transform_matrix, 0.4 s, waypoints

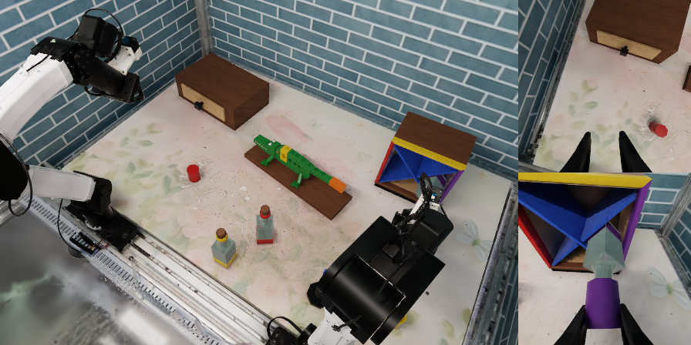R 404 -352 102, 91 5 -41, 8 -99 6, 33. L 250 372 226, 55 15 -82, 25 -97 -1, 30. Camera -164 -296 817, 51 35 -78, 57 -82 0
right matrix: 0.404 0.085 0.911 0.404 0.089 -0.995 0.053 -0.352 0.911 0.059 -0.409 0.102; gripper: 0.033
left matrix: 0.798 0.248 0.549 0.250 0.200 -0.969 0.146 0.372 0.568 -0.007 -0.823 0.226; gripper: 0.030

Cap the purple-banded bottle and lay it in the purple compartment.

right matrix: 0.407 0.077 0.910 0.447 0.080 -0.996 0.049 -0.351 0.910 0.053 -0.411 0.099; gripper: 0.014
